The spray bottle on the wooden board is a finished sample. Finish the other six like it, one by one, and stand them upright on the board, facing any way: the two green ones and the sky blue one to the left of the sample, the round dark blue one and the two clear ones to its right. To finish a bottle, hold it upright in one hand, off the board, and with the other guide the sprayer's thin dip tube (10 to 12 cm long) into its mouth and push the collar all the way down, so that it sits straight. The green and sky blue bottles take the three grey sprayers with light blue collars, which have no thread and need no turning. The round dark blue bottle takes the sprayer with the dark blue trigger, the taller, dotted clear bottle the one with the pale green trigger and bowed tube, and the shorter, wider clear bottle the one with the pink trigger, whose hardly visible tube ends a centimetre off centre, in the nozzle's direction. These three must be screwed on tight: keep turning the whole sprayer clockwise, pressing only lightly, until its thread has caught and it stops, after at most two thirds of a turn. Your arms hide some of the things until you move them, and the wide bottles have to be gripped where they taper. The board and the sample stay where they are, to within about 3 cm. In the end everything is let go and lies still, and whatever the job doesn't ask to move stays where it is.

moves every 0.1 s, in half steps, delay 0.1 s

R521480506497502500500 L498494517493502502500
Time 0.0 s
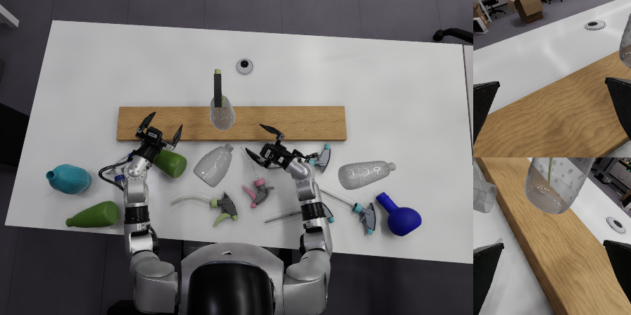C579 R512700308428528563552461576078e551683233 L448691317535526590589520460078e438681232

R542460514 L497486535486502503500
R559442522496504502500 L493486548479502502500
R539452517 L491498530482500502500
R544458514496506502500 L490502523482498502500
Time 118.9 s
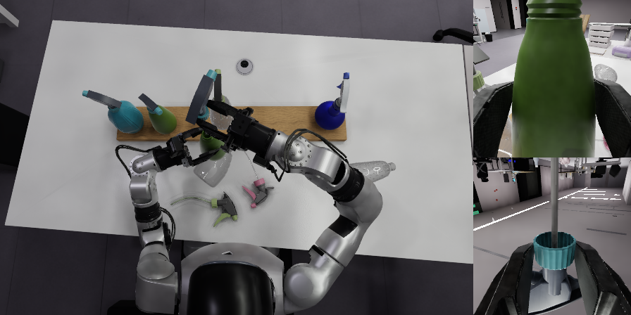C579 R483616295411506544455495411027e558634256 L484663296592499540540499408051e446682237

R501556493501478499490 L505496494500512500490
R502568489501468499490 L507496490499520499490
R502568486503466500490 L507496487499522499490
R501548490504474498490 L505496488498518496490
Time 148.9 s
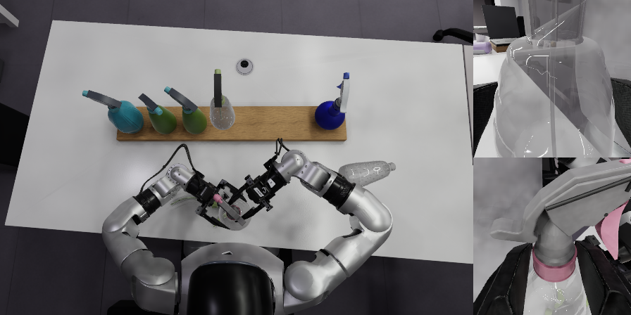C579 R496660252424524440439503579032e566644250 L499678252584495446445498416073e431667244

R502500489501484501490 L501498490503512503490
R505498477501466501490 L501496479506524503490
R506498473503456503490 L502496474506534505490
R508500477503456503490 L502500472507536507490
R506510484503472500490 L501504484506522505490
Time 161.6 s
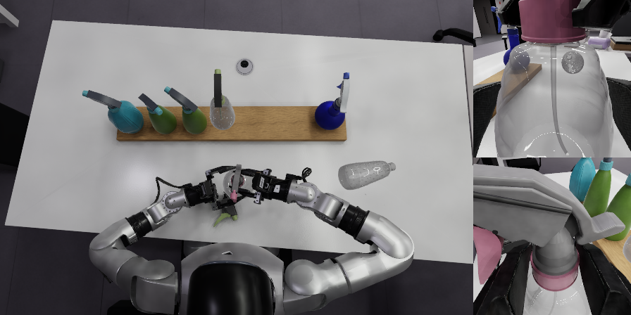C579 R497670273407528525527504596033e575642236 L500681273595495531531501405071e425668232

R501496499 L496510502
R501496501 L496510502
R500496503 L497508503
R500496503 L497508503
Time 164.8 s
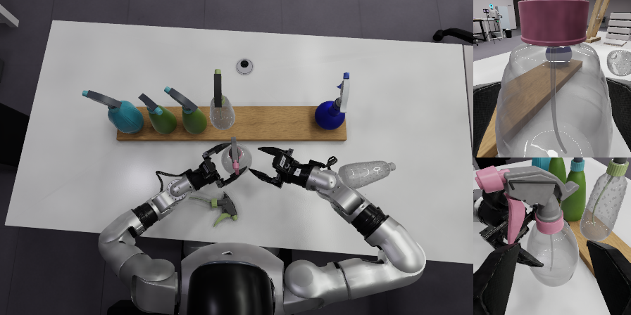C579 R511668286417538541546506589051e575636232 L499683292584500555555498416071e429670238

R545506561485536486500 L528486567504472498490
R550506558483538487500 L529488565506470503490
R556502560483542487500 L532486568507466501490
R549502551484536488500 L533484553506474500490
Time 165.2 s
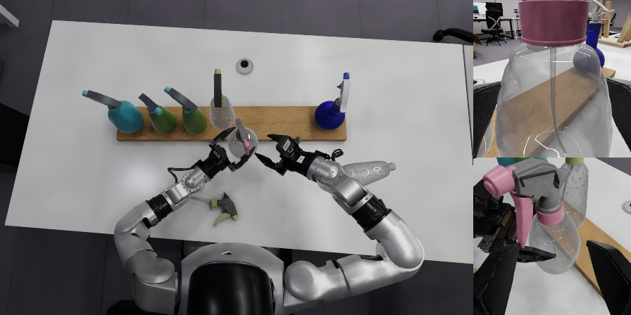C579 R517667295428547551561509579051e574635235 L504683303571500570570498429071e437673243

R556502546484538488500 L530486553506470500490
R566498550483542487500 L533486558507464501490
R580492555483550487500 L540486557507460501490
R588492552481552488500 L532494554506456503490
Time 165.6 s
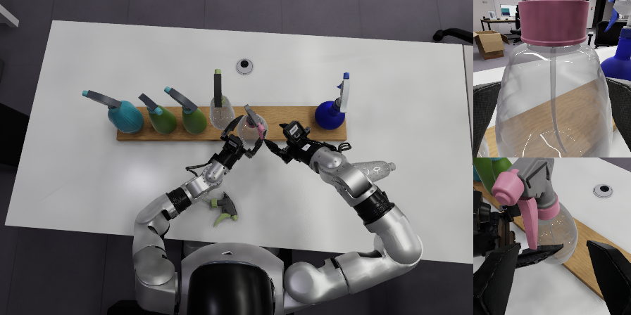C579 R523666302442556560576510564051e573633238 L510682313555499583583498445071e448676248

R591490546483550489521 L521508536506470503490e572508504
R584490539486544492521e495504514 L516514521506484503490
R575490531487538493512e495508514 L505514513509494503490
R565488524493532496500 L511504502507500501490
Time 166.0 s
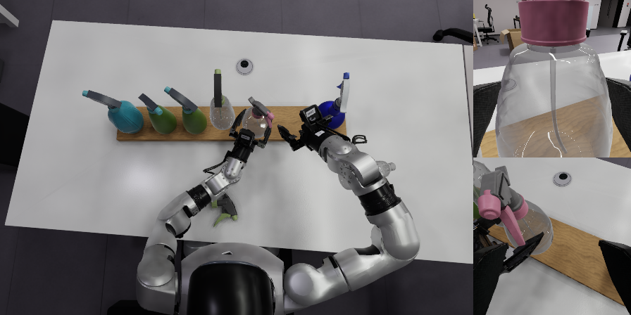C579 R535665309461564566590510543071e571632240 L512686319538500592592500462071e460677249

R556484519496526496500 L514496497507504498490
R547490514496522499500 L515494495506506500490
R540490513496518499500 L517496494506506500490
R534492510496516499500 L517498494504506501490
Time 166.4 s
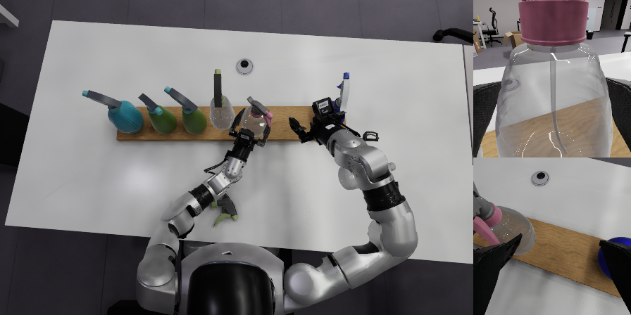C579 R542663312470566569594510532072e571633242 L512687320537498593593500463071e462677249

R533494509497516497500e499510507 L517498494501506501490
R531496507497516497500e499514507 L517500494501506501490
R531492507499514499500 L517502494501506501490
R533488509500514497500 L515502492501506501490
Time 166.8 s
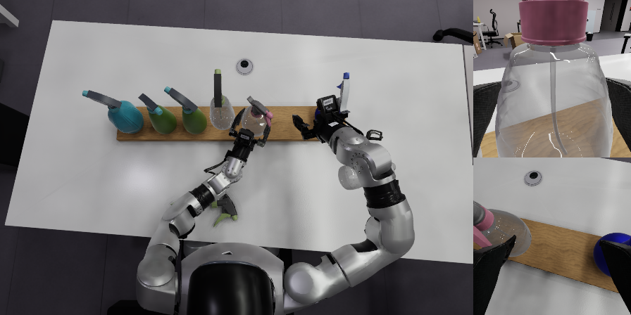C579 R544663313472567569596512527072e571634243 L512687320537497593593499463071e462677249

R528496505497512497500 L517502491502506504490
R521498503497508497500 L517502491502506504490
R516498501499506499500 L517502491502506504490
R516500501500506497500 L517502491500506503490
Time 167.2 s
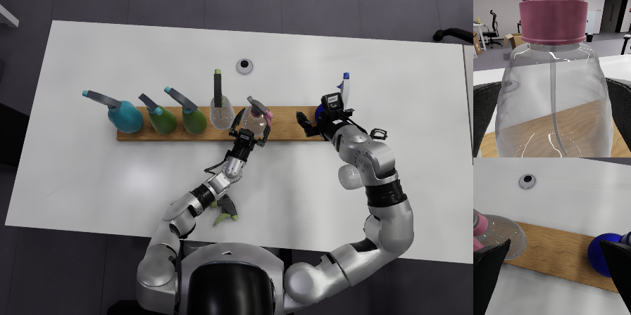C579 R546662314475567570596512524072e570634243 L512687320537497593593499463071e463678249

R514500499 L517502491500506503490
R517498499499506499500 L515502492500506503490
R514500499 L514502494
R510502498 L511502494
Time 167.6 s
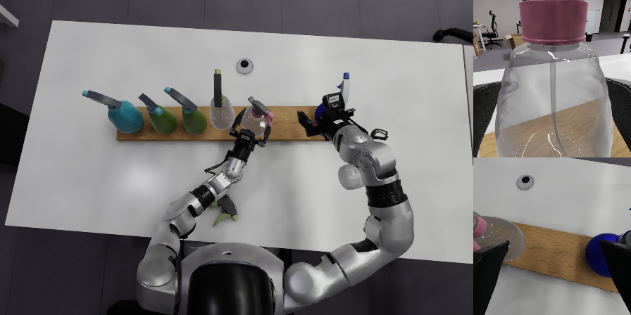C579 R547662314476567570597511522072e570634243 L512687320538497592593500462071e463677249

R503498500 L508500497
L506500497
hold
hold
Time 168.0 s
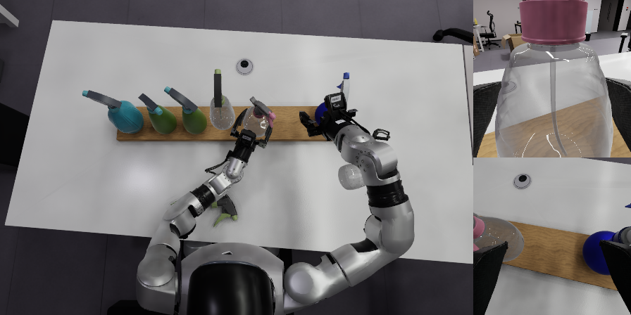C579 R548662314477567570597511521072e570634243 L513687319539497592592501461071e463677249

hold
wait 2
R530494509499514499500 L499504501
R559490516496528502500 L499506501
R557494515496528502500 L499508501
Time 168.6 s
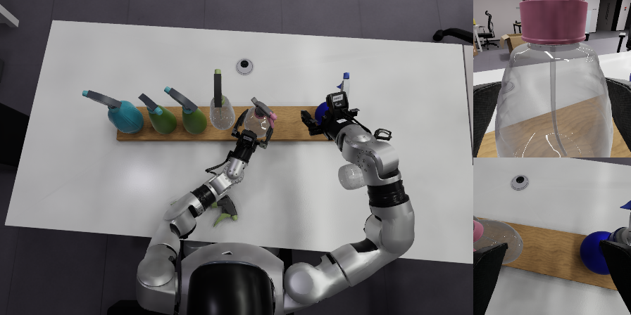C579 R550660315480567572598510517072e570634243 L514687319540497592592501460071e463678249

R563502509493532505500 L497508500500500500514
R571504506492536506500 L497506500499500501507
R554504504495528506500e495516512 L497506500499498501506
R555508499493530507500e496520513 L493482502
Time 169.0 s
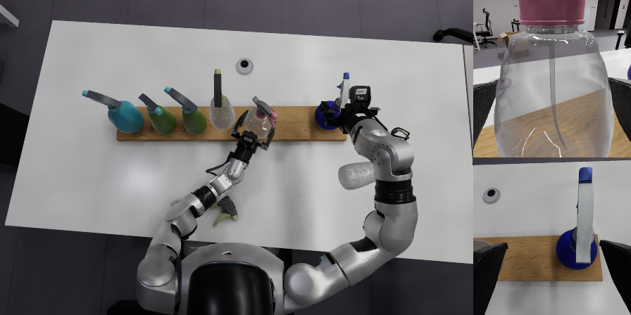C579 R562659317494569572599513497072e570633244 L514689319541498591591501459077e463678248

R562504498495534509500 L490466502
R582504494493544510500 L488458492
R580518487491544513500 L485458484
R571526482489542515500 L479464458
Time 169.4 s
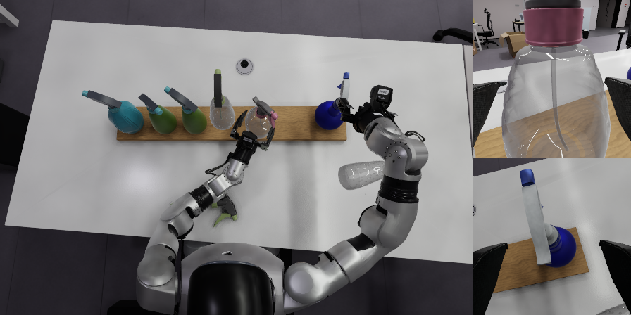C579 R574661316506571570595517475072e569635245 L513686317540499592592502460077e460678248

R564532478489542515500 L471468440
R543526483492528509500e499522507 L478472453
R539532479492528512500e500526506 L483478454501508501500
R543538472489530515500 L477490454497512509500
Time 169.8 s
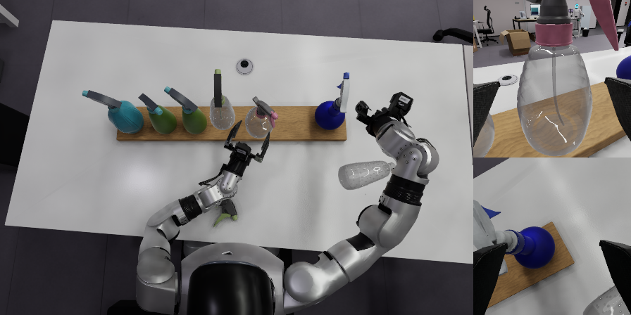C579 R583665313515576563586522453072e569637245 L510684309541500591591501459077e451679244

R558544458486538515500 L474506460492518517500
R552552456485538516500 L489510474487524520500
R531538469489526512500 L494506489489518515500
R528534466491524513500 L493506493491516513500
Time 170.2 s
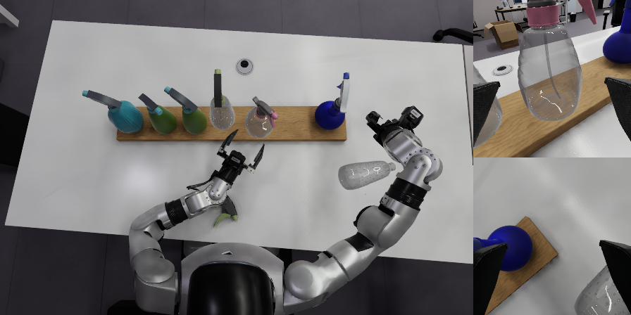C579 R592673306521582553572524435072e570641245 L506686302550511586585509449077e443677243

R532540456489526515500 L493508493489518515500
R528540458491522513500 L487506499491516516500
R524536457492522514500 L490504496491516516500
R524538451491522516500 L488504495491516516500
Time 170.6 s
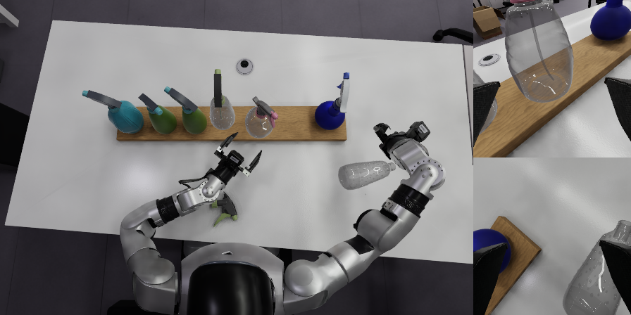C579 R597679299521587545559525423072e571644243 L506690300558523578578513438077e439673245

R522538450491522516500 L486504495491516516500
R521538445494522516500 L486504495489516515468
R522540441494522516500 L486502492488516516468
R522536441496522516500 L484502494489514517480
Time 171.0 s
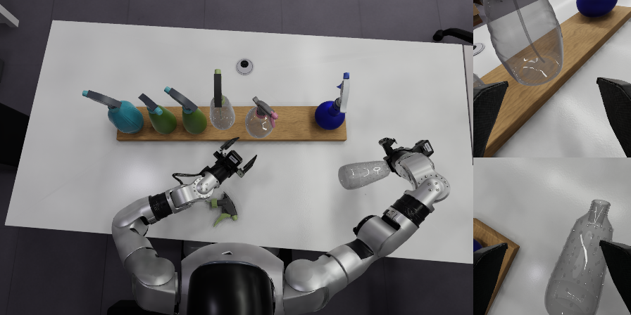C579 R602687289518592536544525414072e573648239 L504693298563536568568516429056e435669246

R516516465499512510500 L481504488487518520500e485472508
R506506484 L478506485484520523500
R503500494 L471502484484522526500
R504500496 L472500483483522528500
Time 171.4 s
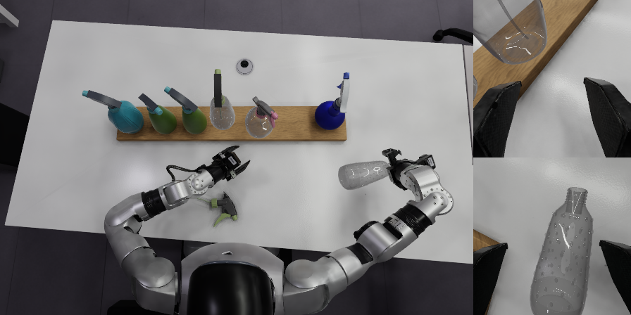C579 R603690284514593535535528411072e574652236 L502696293565552555555516418045e433664248

R504500496497498494500 L469500477480522528500
R504500496497498494500e495512509 L471504473480522528500
R503500497e493512510 L466502472480520528500
R503502497 L466500469480520528500
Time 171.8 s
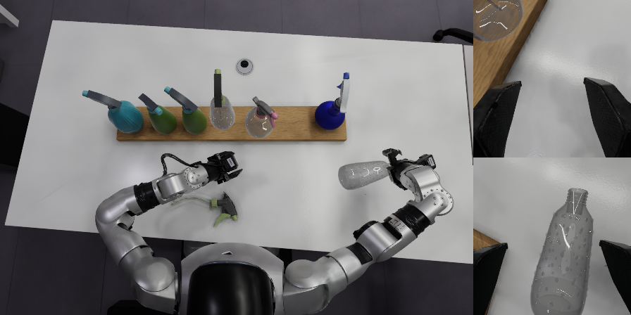C579 R603690284514593535535528411072e573652236 L497698288561570536539513409045e431657251

R506498497 L463496469478520529500
L465496467478520529500
L463494466478518529500
L462494465478518529500
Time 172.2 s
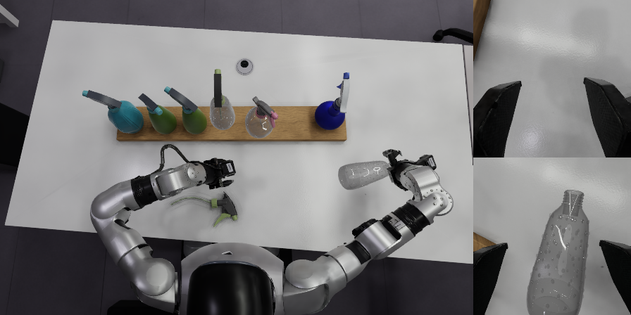C579 R604690283516593534536526410072e573653237 L492699281551585516523505403045e432650254

L460492463480516530500
L462490462479516532500
L466488463480516528500
Re495506509 L472488469483514525500
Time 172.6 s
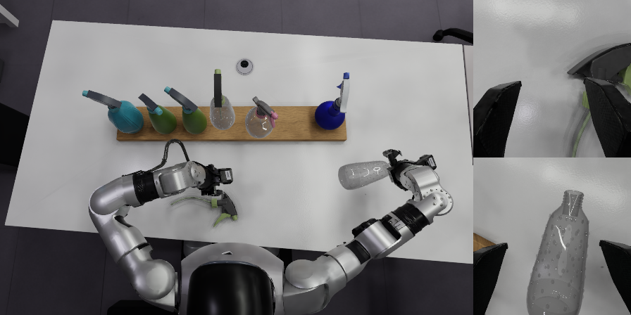C579 R604690283516593534536526410072e573653238 L486698273533594498510494401045e434644257

Re495506509 L478488477488510519500
L488490492496504510500
R503500494 L491490497497502506500
L494488497497502506500
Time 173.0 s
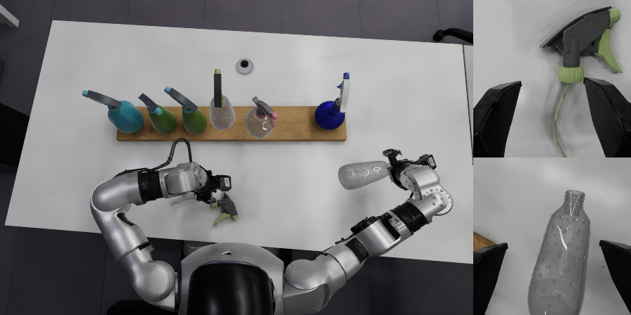C579 R604690283516593534536526410072e572653239 L482698267521597487504485401045e437641259

L494486497497504506500
L496486499497504506500
L496488499497502506500
L496488499499502507500
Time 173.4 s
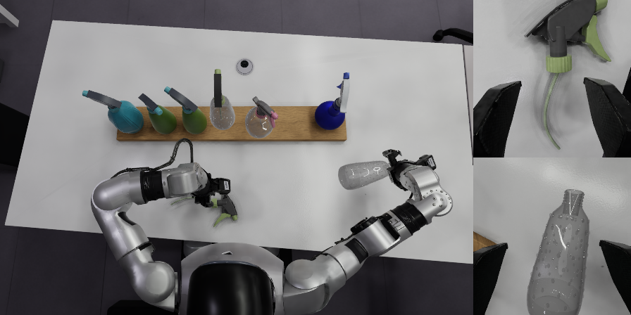C579 R604690283516593534536527411072e572654238 L480697264515597481502481402045e438640259

L496490502499502504500
L500490506
L505490513
L508490518507498495500
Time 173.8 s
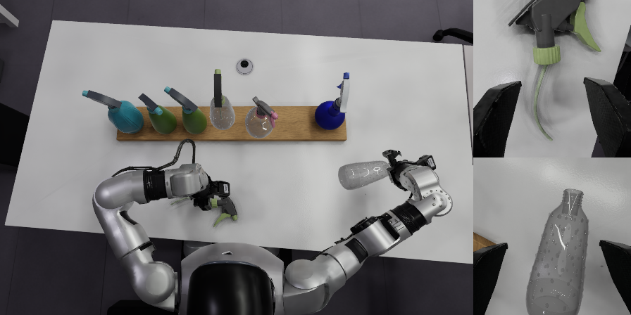C579 R604691283516593533536526410072e572654238 L478697262510597476501476403045e439639260

L508490518510498495500
L508490518508496494500
L508492515507498495500
L506494508
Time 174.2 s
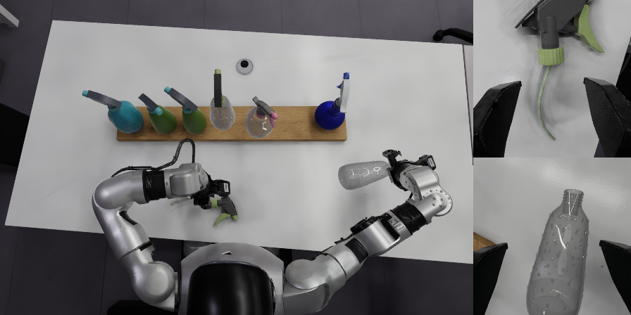C579 R604690283516593534536526410072e572654238 L479697263511597479501479402045e439638260

L503496506
hold
hold
hold
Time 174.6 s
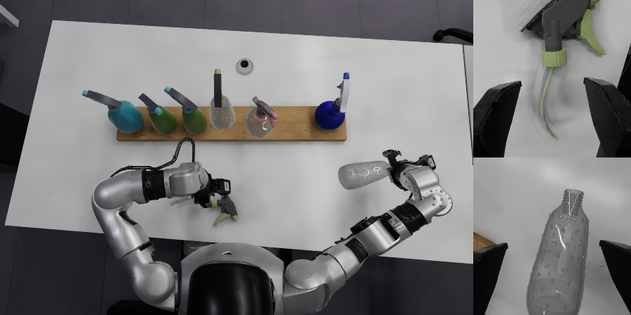C579 R604690283516593534536526410072e572655239 L479696264512597480501480402045e439639260

hold
R491518495494512503500 L508524494500492500500
R483536487489524506500 L518546487500486503500
R481548491490528510500 L518558481497486503500
R493548493493528507500 L512554487500492503500
R504552501494518503500 L504544493
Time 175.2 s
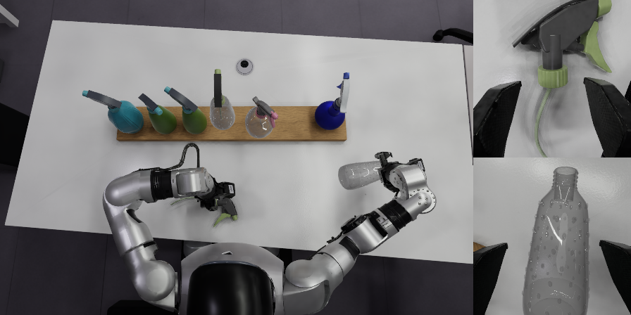C579 R600697282515595526525522406072e569660239 L482703262512597481506480402045e441645261

R507558507496508499500 L504538490e507512501
R512548505 L501524493e504498501
R511542502 L500514492
R510524498499502499460 L500506492497500500460
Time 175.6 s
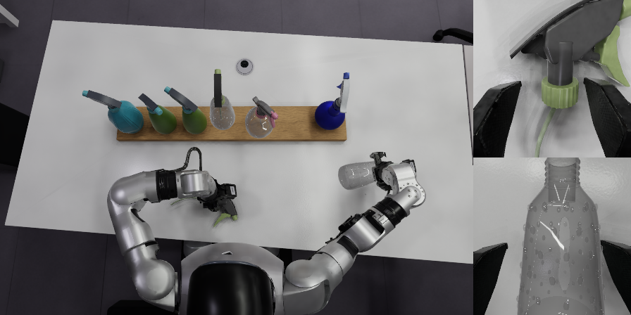C579 R601706284516596524520521404072e569661240 L483709262512598482508481402045e442648261

R507512495497502500460 L498504493497500500460
R504502498499502499460 L499502499500500500469
R504502496499500499460 L497502500501500501473
R503502497499500499460 L497502500501500501473
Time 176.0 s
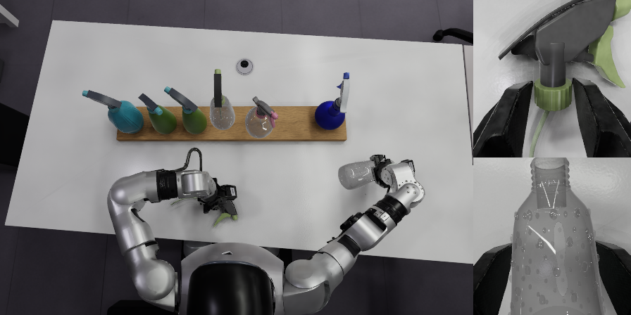C579 R601708284516596524520520404058e569659241 L483709261512597480508479402028e442648261

R503502497 L497502500500500500473
R500480500500500500490 L499486501
R497458506503498500490 L500470503
R490452523518486498490 L506456503501498496490
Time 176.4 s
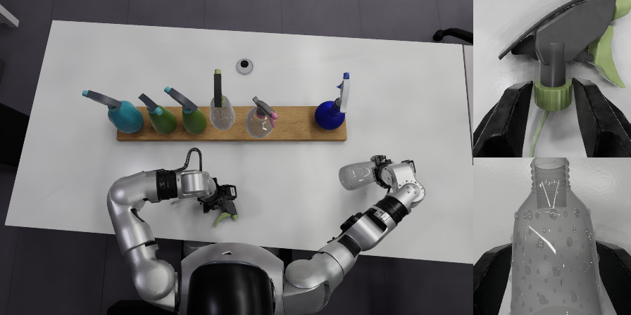C579 R602706283516596522520519404058e569659241 L483708261512598482508481402028e442647261

R483464536528476499490 L514452502501496487490
R478476542535470497490 L521454506505494480490
R472480545538468497490 L529456513508494474490e477476490
R469478542538468497490 L536456514509494470490e477480487
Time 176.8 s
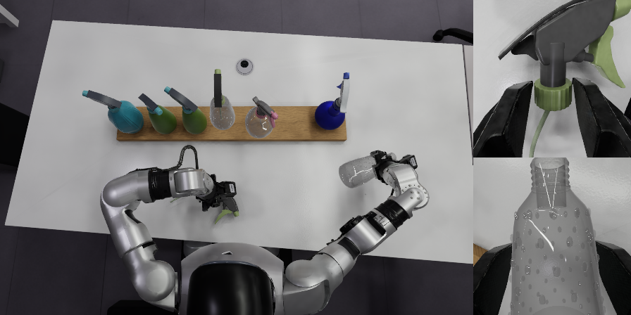C579 R599702288514592537532532411058e569661238 L484701263519597486510484402028e440644260

R463476542540466499490 L536456514509494470490
R458476540540466499490 L534454513509494470490
R456478536538466497490 L536452514510494468490
R453476533538468497490 L535450516510494468490
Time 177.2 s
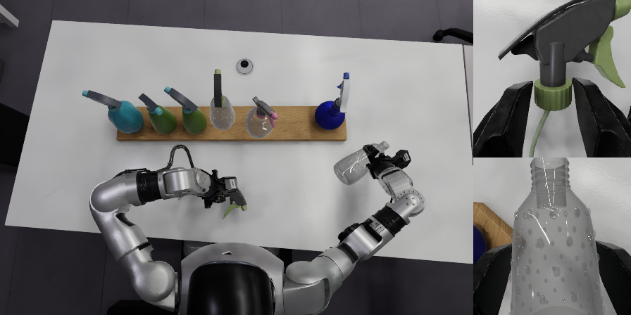C579 R594700293506581558548549427058e569665234 L489694266535594494512489401028e436641258

R452474529537468496490 L536448514510494468490
R447474525537468496490 L535446516512492470490
R447470522538470497490 L535446516512492470490
R444470519538470497490 L532444516512494470490
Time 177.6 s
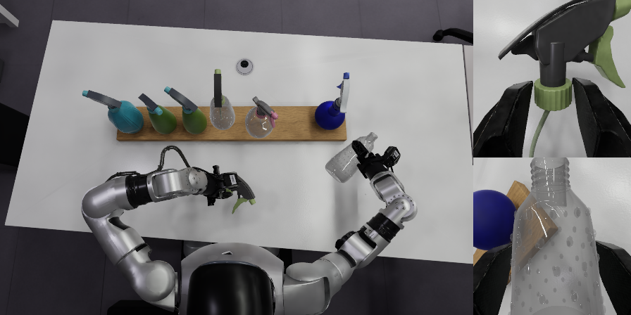C579 R585697297494567574561561449058e569669230 L494687270550587503515495401028e432640256

R443468518538470497490 L530444517512494470490
R441468514539470496490 L529442516513494468490
R439468509539472496490 L527442515513492468490
R439466504539472496490 L526440516513492468490
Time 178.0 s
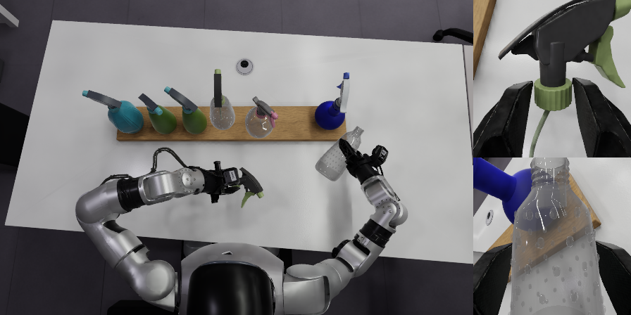C579 R575694299480551584569568475058e567673225 L498679273563577512519500402028e430640254

R439462504539472496490 L527438515512494470490
R439462501539472496490 L525438515512494470490
R438462500539472496490 L522438515512494470490
R438462497541474494490 L519438515513492468490
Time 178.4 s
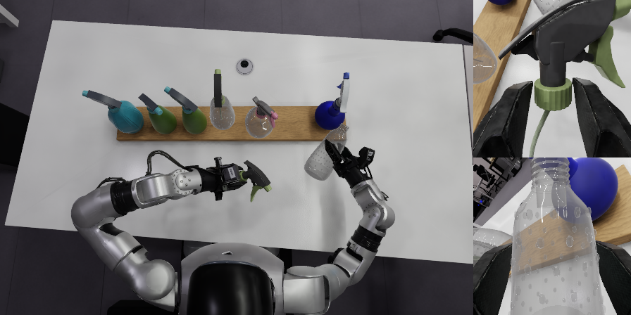C579 R564689300466532588572569503058e566676220 L502670276574564521524503403028e428640252

R440460497541474494490 L520434513513494468490
R440458494541474494490 L519434512513494468490
R443458494539476493490 L516434512513494468490e494516495
R440458491539476493490 L513434512513492468490e494518495
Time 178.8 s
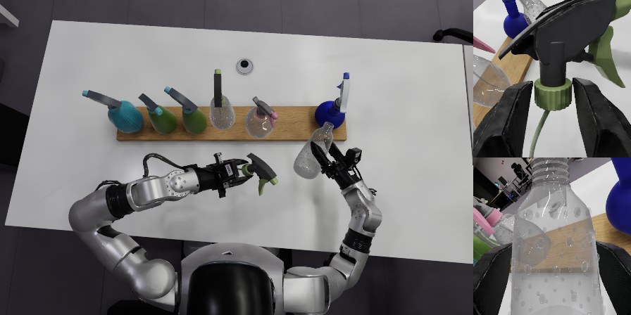C579 R553683299452513587572563530058e563678218 L505661278583549529530506405028e427641250

R440458491539476493490 L512430511513492468490
R442458489541476494490 L510426510513492468490
R441458487541476494490 L510428507510494468490
R441456487542476493490 L507428507510494468490
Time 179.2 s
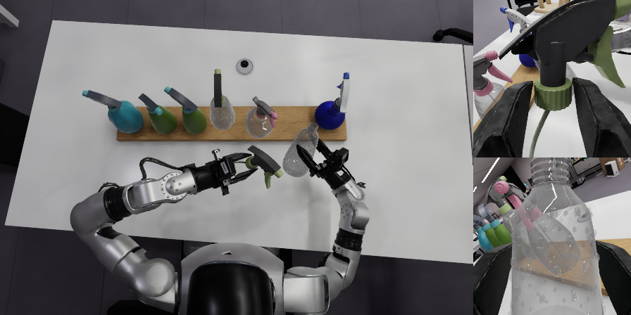C579 R543677298439497579567551554058e561680218 L507651280588532536536507407028e426643249

R440456485542476493490 L506428505510494468490
R439458484542478493490 L503428503510492468490
R440458482542478493490 L500426500510492468490
R444460481539480493490 L497430497509494470490
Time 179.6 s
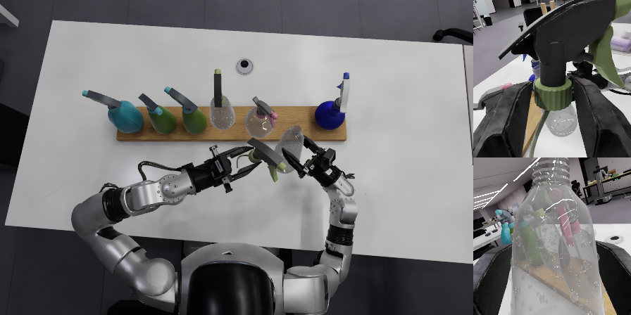C579 R532670296428482567559533573058e559682220 L508640282589514543542506410027e426644249

R453466483534482493490 L497436497506496473490e504514504
R460474485528486496490 L498446496505496477490e506516505
R476482491518492498490 L498464496504498484490
R481486494514494499490 L494474497504498490490
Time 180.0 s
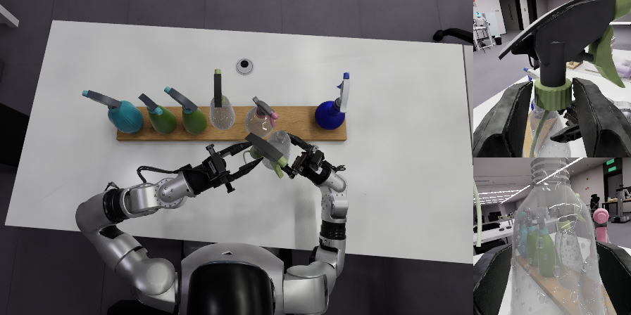C579 R524665294420473554552516584058e556683223 L508631281589500546546503411027e427646250

R483486495513494498490 L494474497501498490490
R483484495514494499490 L497472497502498489490
R486488495513494498490 L497476497501498490490
R487490496511494500490 L498476496503500491490
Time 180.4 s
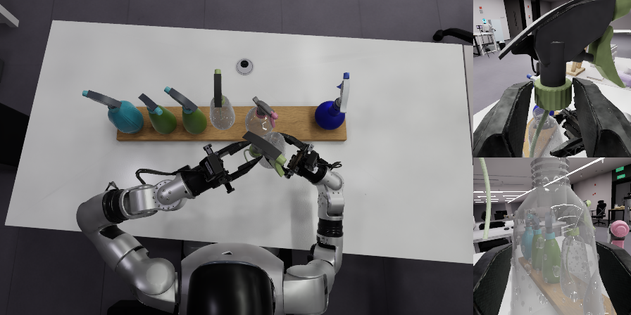C579 R520663293418471549548510587058e555683225 L507627281587495548548502413027e427646250

R486490495511496500490 L497476497503500491490
R486488495510496501490 L498476496503500491490
R490490496510496501490 L498480496503500491490
R494490497507498501490 L498486496
